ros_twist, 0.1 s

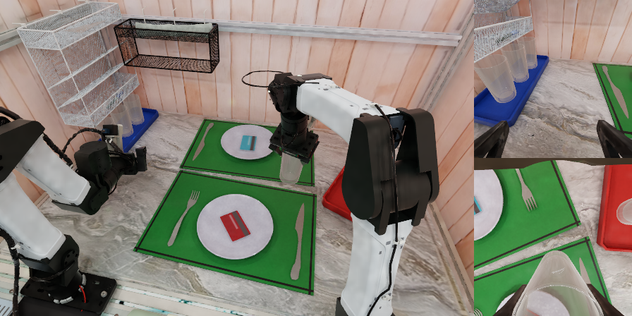R 386 -156 151, 31 -11 -94, -36 -93 -2, 60. L 367 329 109, 96 16 -21, 17 -99 1, 92. Camera -173 -117 627, 73 15 -67, 20 -98 0

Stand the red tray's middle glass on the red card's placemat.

right_twist: {linear: {x: -0.110, y: 0.042, z: -0.044}, angular: {x: 0.04, y: -0.01, z: -0.02}}
right_gripper: {position: 0.055}
left_twist: {linear: {x: 0.000, y: 0.000, z: 0.000}, angular: {x: 0.00, y: 0.00, z: 0.00}}
left_gripper: {position: 0.092}
